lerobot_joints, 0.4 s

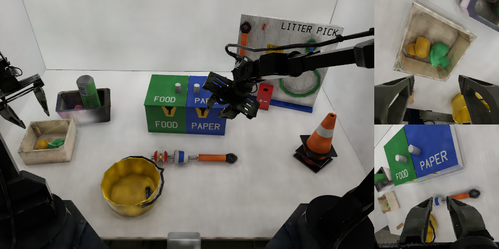R joints 27 -3 38 16 25 36, 336 -77 170, 38 34 -86, -28 -84 -46, 27. L joints 29 22 9 -12 75 2, 342 437 136, -13 -29 -95, 53 -83 18, 65. Camera -257 -6 697, 72 1 -70, 1 -100 0
{"right_j1.pos": 26.7, "right_j2.pos": -2.7, "right_j3.pos": 38.3, "right_j4.pos": 16.5, "right_j5.pos": 24.7, "right_j6.pos": 36.4, "right_grip.pos": 41, "left_j1.pos": 29.3, "left_j2.pos": 22.4, "left_j3.pos": 8.6, "left_j4.pos": -12.1, "left_j5.pos": 74.8, "left_j6.pos": 2.3, "left_grip.pos": 98}

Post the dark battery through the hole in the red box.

{"right_j1.pos": 36.0, "right_j2.pos": 3.8, "right_j3.pos": 31.3, "right_j4.pos": 10.7, "right_j5.pos": 35.3, "right_j6.pos": 42.3, "right_grip.pos": 40, "left_j1.pos": 29.3, "left_j2.pos": 22.4, "left_j3.pos": 8.6, "left_j4.pos": -12.1, "left_j5.pos": 74.8, "left_j6.pos": 2.3, "left_grip.pos": 100}
